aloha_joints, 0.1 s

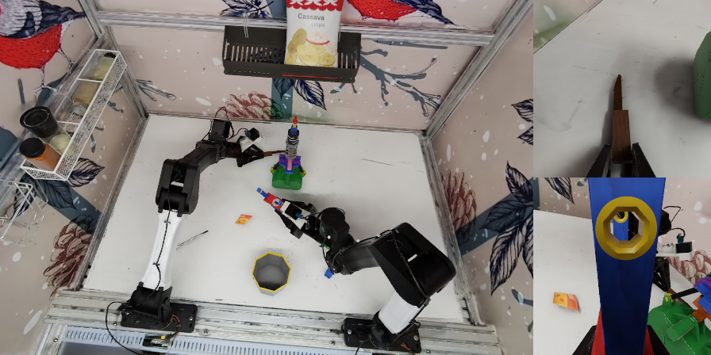R joints 37 102 27 65 -18 -24, 313 -13 117, 57 80 -19, 80 -49 34, 32. L joints -8 156 121 -14 55 43, 579 78 12, 24 -86 -45, -96 -28 1, 14. Camera -92 14 935, 53 3 -85, 8 -100 1
[-0.144, 2.718, 2.112, -0.238, 0.959, 0.744, 0.16, 0.641, 1.777, 0.463, 1.130, -0.309, -0.420, 0.36]

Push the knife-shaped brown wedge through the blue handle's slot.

[-0.151, 2.728, 2.132, -0.234, 0.943, 0.733, 0.00, 0.641, 1.777, 0.463, 1.130, -0.309, -0.420, 0.00]
